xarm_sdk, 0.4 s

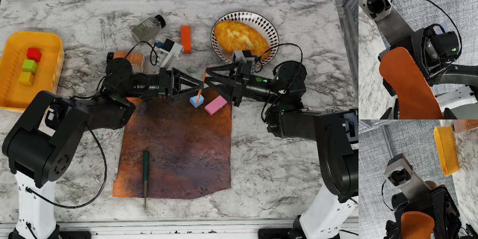R 381 -88 170, 30 96 -1, -27 7 -96, 28. L 349 -59 172, -6 -100 6, -22 7 97, 46. Camera 4 3 863, 36 -2 -93, -1 -100 2
right.set_servo_cartesian([380.5, -88.0, 170.3, -90.8, 16.5, -17.5])
right.set_gripper_position(258)
left.set_servo_cartesian([349.3, -58.5, 172.0, 86.6, -13.0, -2.8])
left.set_gripper_position(429)

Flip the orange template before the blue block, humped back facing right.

right.set_servo_cartesian([376.1, -89.7, 175.0, -90.3, 15.6, -16.8])
right.set_gripper_position(419)
left.set_servo_cartesian([349.3, -58.5, 172.0, 86.5, -13.1, -2.8])
left.set_gripper_position(20)
